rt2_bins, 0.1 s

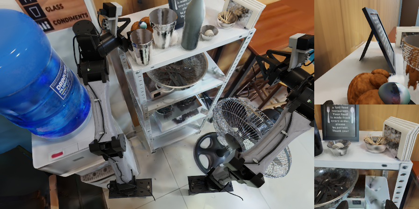R 315 -308 37, 91 41 -9, 41 -91 0, 42. L 467 108 60, 65 -76 4, -76 -65 -1, 75. Camera -83 47 458, 50 0 -87, -5 -100 -2

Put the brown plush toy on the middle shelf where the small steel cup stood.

0 128 128 128 128 128 128 138 128 128 128 128 128 128 45
